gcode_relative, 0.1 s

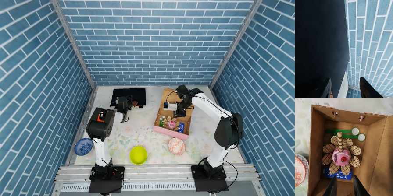R 324 -128 153, 4 28 -96, 99 -15 0, 27. L 511 192 111, 92 -23 -33, 31 -9 95, 48. Camera -135 77 889, 64 -2 -77, -1 -100 1

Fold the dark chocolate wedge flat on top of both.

T1 G91 G1 X0.0 Y0.0 Z0.0 A0.0 B0.0 C0.0 S27.2
T2 G91 G1 X-0.7 Y-0.6 Z7.4 A0.3 B0.0 C0.0 S47.6
